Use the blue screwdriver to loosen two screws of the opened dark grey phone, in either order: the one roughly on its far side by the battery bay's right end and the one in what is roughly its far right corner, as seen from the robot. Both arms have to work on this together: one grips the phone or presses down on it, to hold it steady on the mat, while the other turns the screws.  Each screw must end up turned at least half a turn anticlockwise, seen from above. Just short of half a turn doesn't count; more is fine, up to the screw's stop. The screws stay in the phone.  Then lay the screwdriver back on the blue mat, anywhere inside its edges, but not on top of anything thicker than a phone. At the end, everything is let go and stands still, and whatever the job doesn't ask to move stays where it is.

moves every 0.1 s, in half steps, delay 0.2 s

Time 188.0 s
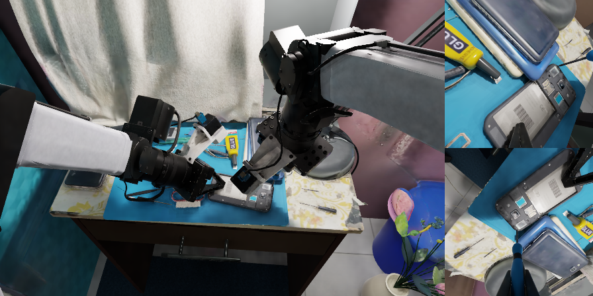C553 R521615328496599515435486575012 L496632330572568516555458428000

R499460502509496505490 L487516497495496509500
R499448502513498506490 L485516496495496509500
R499442502515498507490 L485518496495496509500
R497438500516498506490 L487516497495496509500
R497442500515498507490 L487518494495496509500
R497452500513498506490 L485518496495496509500
R498460499511498506490 L485518496495496509500
R497462500509498505490 L485518496495496509500
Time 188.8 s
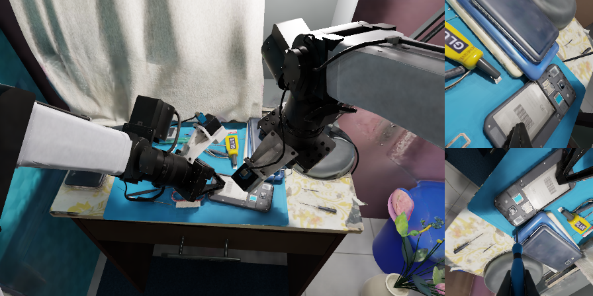C553 R521612328495598518435484574012 L496632330572568516555458428000

R499460502509498505490 L487518497495496509500
R496458502511498506490 L488518495495496509500
R496462502509498505490 L487516497495496509500
R497472500506498505490 L485518496495496509500
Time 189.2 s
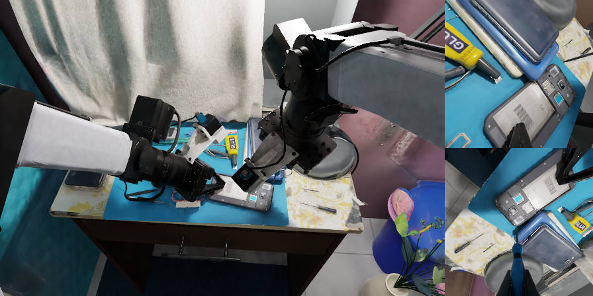C553 R521611328495598519435483574012 L496632330572568516555458428000

R497488500 L485518496495496509500
L487518497495496509500
L487518494495496509500
L487518494495496509500
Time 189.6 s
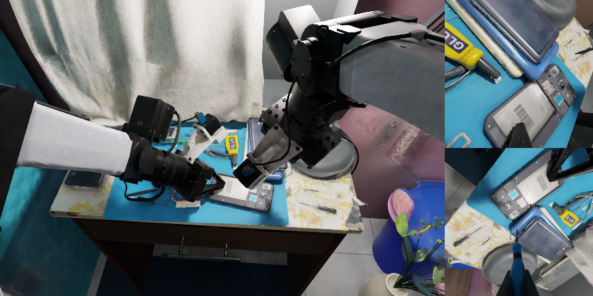C553 R521607328494597522434479573012 L496632330572568516555458428000

L485518496495496509500
L485518496495496509500
R496502502497520503490 L487516497495496509500
R493504502494540508490 L487518494495496509500
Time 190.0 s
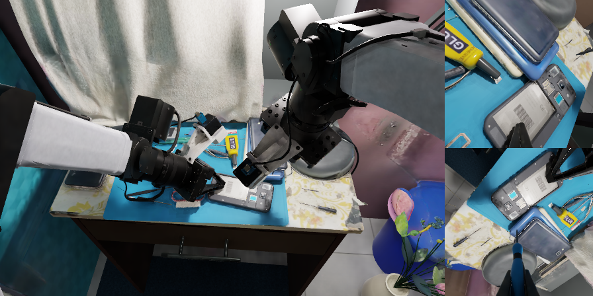C553 R520606328493597522434478572012 L496632330572568516555458428000

R492506501490580515490 L485518496495496509500
R493510499487612523490 L485518496495496509500
R491518495483634527490 L487518497495496509500
R488520493481644529490 L487518497495496509500
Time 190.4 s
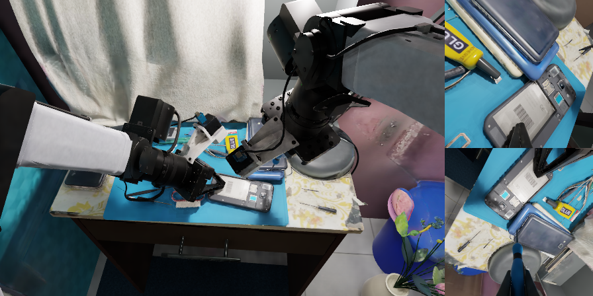C553 R520605329492597523452476585012 L496632330572568516555458428000

R484520494480650530490 L485518496495496509500
R483518496480654530490 L485518496495496509500
R481518498481656529490 L487516497495496509500
R480520496481656529490 L487516497495496509500
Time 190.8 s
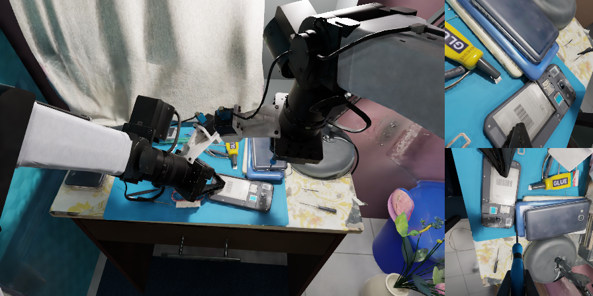C553 R519605328493598520518481597012 L496632330572568516555458428000

R480520496481656529490 L487516497495496509500
R480520496483658527490 L487518497495496509500
R479520501484658528490 L487516497495496509500
R477520502486660527490 L485518496495496509500
